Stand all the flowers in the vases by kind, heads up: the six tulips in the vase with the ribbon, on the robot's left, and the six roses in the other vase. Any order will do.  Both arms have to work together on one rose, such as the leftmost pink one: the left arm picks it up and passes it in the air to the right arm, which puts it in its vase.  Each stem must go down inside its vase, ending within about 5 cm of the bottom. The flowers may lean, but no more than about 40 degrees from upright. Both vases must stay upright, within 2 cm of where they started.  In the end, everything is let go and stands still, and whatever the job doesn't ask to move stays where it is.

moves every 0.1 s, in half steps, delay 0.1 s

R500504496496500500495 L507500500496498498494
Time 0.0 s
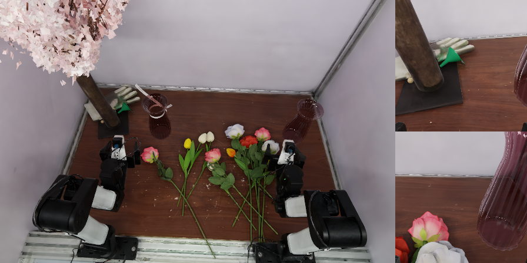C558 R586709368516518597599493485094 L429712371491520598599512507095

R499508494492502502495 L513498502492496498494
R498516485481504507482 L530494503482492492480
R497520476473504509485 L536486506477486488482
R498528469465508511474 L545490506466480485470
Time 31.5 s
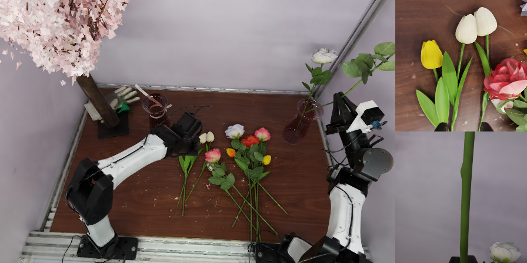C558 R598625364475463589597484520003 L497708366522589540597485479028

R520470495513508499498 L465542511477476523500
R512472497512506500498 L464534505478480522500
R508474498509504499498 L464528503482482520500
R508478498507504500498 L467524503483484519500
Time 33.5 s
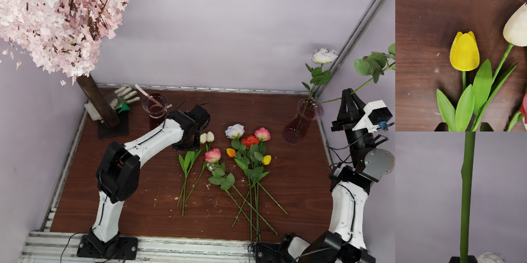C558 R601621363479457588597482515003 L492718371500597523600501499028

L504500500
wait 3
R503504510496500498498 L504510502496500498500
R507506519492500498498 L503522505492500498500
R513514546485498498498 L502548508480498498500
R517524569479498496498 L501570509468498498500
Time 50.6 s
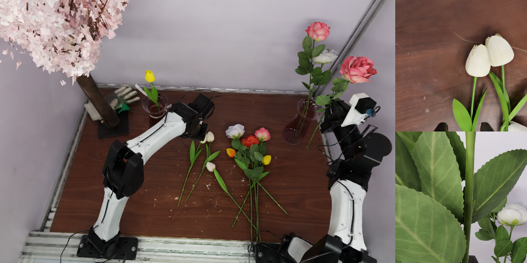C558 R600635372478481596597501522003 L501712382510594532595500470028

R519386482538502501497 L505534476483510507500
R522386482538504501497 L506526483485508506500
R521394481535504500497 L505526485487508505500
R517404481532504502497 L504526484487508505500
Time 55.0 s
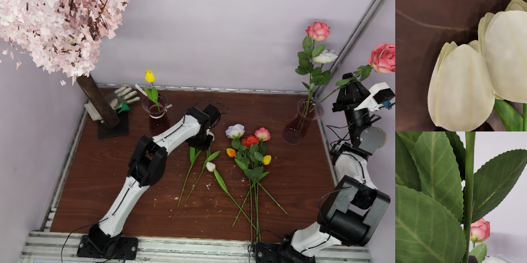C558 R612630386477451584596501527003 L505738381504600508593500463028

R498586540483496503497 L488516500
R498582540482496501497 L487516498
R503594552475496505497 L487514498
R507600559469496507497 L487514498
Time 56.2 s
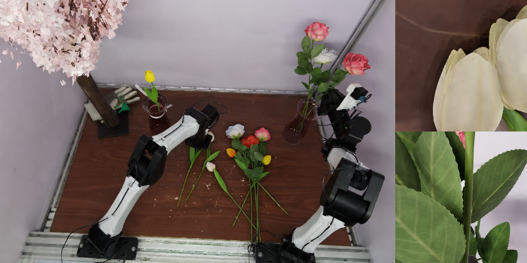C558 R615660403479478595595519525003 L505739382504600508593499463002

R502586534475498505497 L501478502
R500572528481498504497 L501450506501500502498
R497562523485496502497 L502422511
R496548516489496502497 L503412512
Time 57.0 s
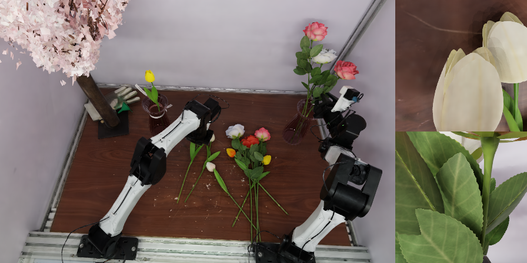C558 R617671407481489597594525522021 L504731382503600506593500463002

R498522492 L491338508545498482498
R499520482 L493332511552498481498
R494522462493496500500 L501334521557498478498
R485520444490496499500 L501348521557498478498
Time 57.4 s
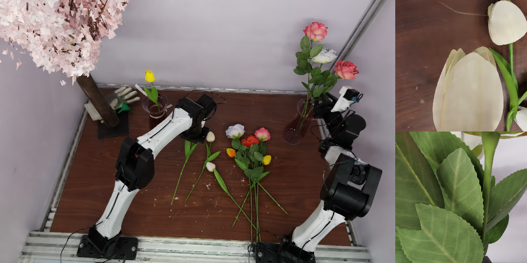C558 R617672407481490598594526521022 L500716379506598517593501463002

R483506431491496496500 L498358513553498480498
R464498431488494491500 L500356512553498480498
R447510434481494488500 L500348512555498479498
R434530437475492489500 L499346510557498478498
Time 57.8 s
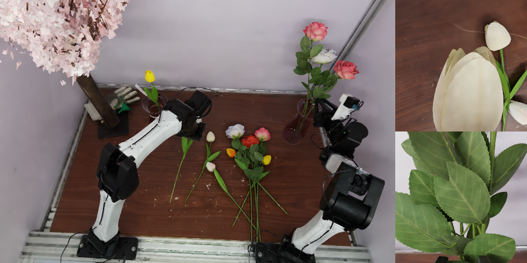C558 R615673398482496598595526519022 L498702378511593534593502464002

R429548442469494491500 L495344508555498479498
R420558447464494491500 L495346508555498479498
R421564449462496490500 L494346506555498479498
R447556462468498493500 L497374506545498482498
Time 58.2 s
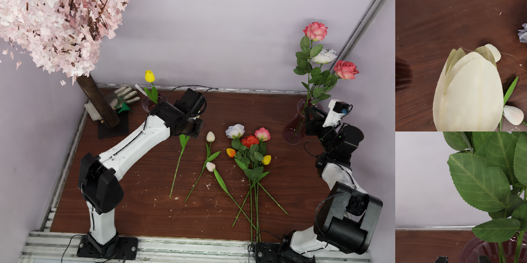C558 R605675390479506598595524519022 L496689378516586548593503464002

R450558460468500493500 L494372506544498481498
R447564457465502493500 L492368507547498481498
R432568447460500491500 L487358501549498480498
R448552456470500492500 L491366501544498481498
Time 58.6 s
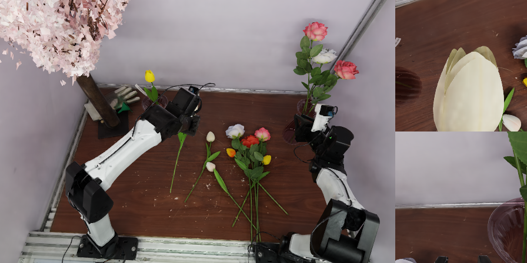C558 R594681384478523595596522516022 L494678377520577561593504465002

R453554456470502492500 L489360504546498480498
R450566451464502491500 L485360506548498479498
R434570444460500491500 L481354507551496479498
R455552455470500492500 L484370505544496481498
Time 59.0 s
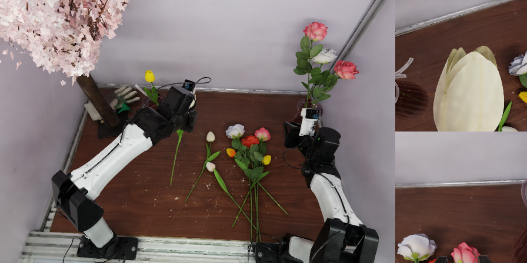C558 R584685378479536591597520514022 L493667377524567570593504465002

R465554453468504493500 L482360508546496480498
R467562452464504491500 L477354509548496479498
R457562447462502490500 L473348509550496478498
R460556445462500490500 L466334509555496475498
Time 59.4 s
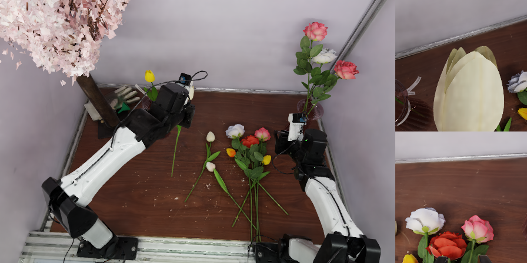C558 R576691372481550584598517512022 L492657379527557578593505465002

R483538459473504493500 L470356504546496480498
R486532462473504493500 L469354502548496479498
R485528463474504492500 L469354502548496479498
R475528457470502492500 L464340503553496476498
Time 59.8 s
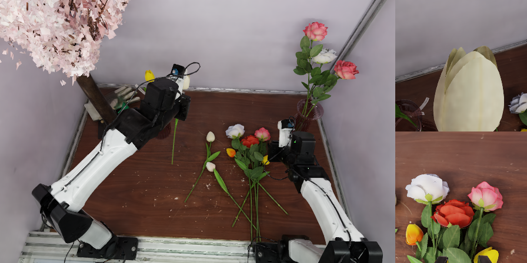C558 R572699366484564575599514509022 L489646381529544585594505466002

R485520467479502496500 L467356496545496478498
R486526464476504495500 L467348492548498476498
R484530461474504495500 L467344492548498476498
R484522470479502496500 L471358490543498479498
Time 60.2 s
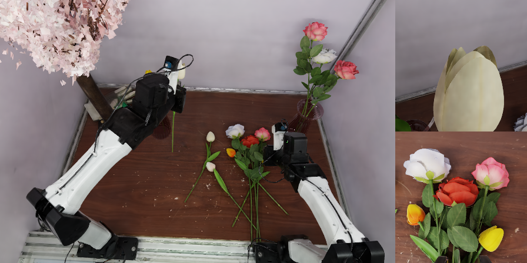C558 R569702361487574566599511508022 L487636383529532590594505467002

R482528466474502495500 L469346486547500477498
R492526475479504496500 L473358479542500477498
R481536465471502494500 L467338480549500473498
R488528472477502497500 L471350475544500476498
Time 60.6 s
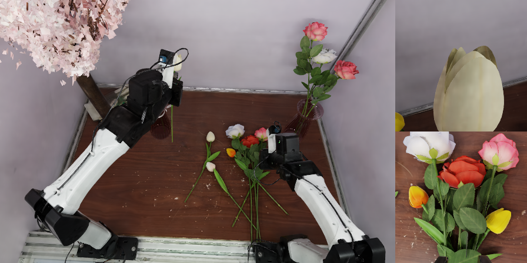C558 R566705356489580559599508507022 L485630386529523593595506469002

R488528472477502497500 L470350473544502476498
R483536464471504494500 L471354471542502477498
R475542454465502493500 L470358469541502478498
R474542453465502493500 L469362467539502479498
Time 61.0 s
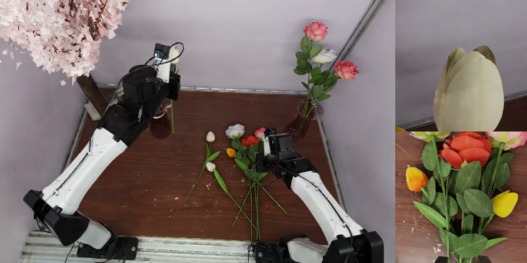C558 R563709352492587549600506507022 L483624387529515594595506469002

R484540454467504492500 L474372464535502481498
R490534459470506492500 L477384465531502482498
R491528466474506495500 L479394464529502483498
R493524469478504494500 L479398464528502484498
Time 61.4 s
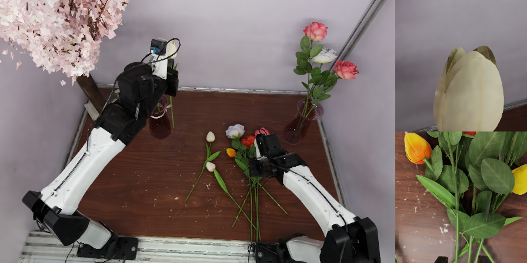C558 R559714347495593537600503507022 L483620387530511595595505469002

R493522472481504495500 L479400464528500484498
R495518475484504496500 L477402465528500484498
R494518478485504498500 L478408467526500485498
R496518477485504498500 L485430474519500489498
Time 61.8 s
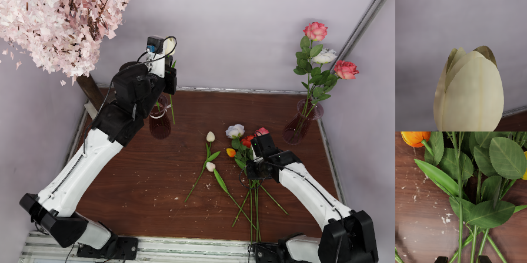C558 R558716344497595530600501506022 L481614385530504595595504470002

R494518478484502496500 L493464488510500494498
R496516481486502496500 L504500502
R498512485489502497500 L509524511495500503498
R502508487492502498500 L509528511493500504498
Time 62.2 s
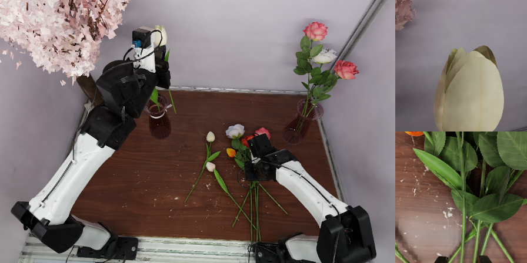C558 R557717343499597526600500506022 L479604382530493595595501470002

R500508488493502500500 L509526511493500504498
R501506490493502500500 L509526511493500504498
R499506491493502500500 L508526509493500504498
R499506491 L507522508493500504498
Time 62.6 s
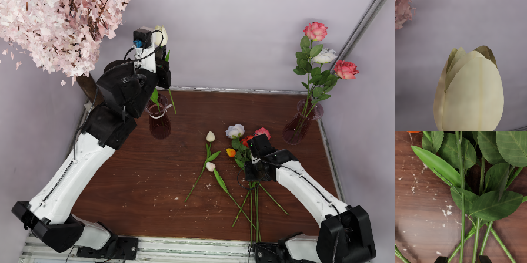C558 R557718342499597525600500505022 L479605382530494595595501470002

R499506494 L505516504
R499504494 L501506502
R498502497
hold
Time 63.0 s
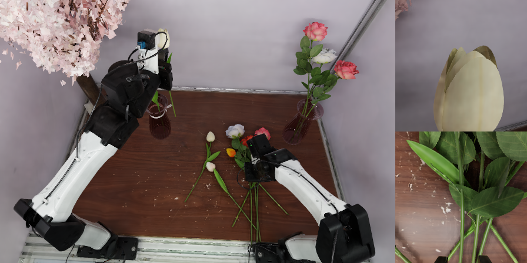C558 R557718341500597523600499504022 L480608383530497595595502470002

L499496498
L499494498
L499494498
L499494498
L499494498
L499494498
L499494498
R499504503496500500500 L493496509504498502498
R498510504490498499500 L490498518506496506498
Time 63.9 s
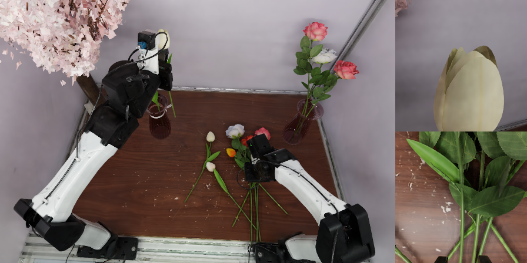C558 R557718341500597522600499504022 L480608383530498595595503470002

R498518508480500498500 L478504541511490514498
R498524513474500499500 L464510565516486523498
R498534513474500499500 L458520578518484527498
R502542508474498499500 L462530576517486529498
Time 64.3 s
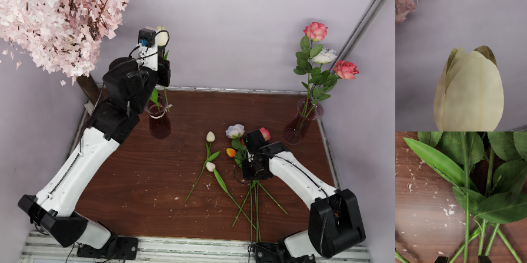C558 R556722343501599513600499504022 L476609390525496597596510475002

R504546500483498499500 L472550558513490522498
R504548500491498501500 L480564544512494516498
R504546502 L487574529507498508498
R504554502 L489572521506498503498
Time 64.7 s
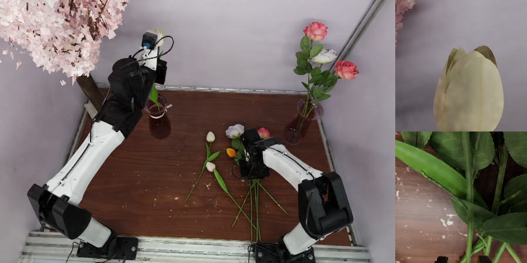C558 R555729344501600504600499504022 L471620399519496598596522482002

R505544501 L490542511509498499498
R505540501 L487540510507494496498
R505534504 L484542512506490494498
R505532501 L482546513504490495498
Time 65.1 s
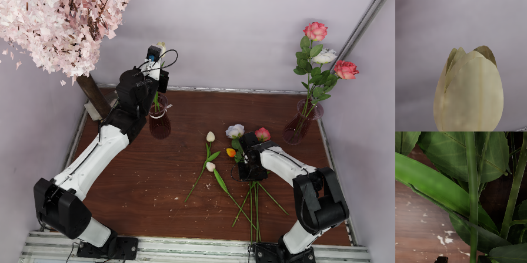C558 R555735344501600504600499504022 L471631402518498598596523483002

R506526499 L479560519499482494498
R508520498 L475570529493476492498
R508516498 L475570529491476493498
R509516495 L476580530489474493498
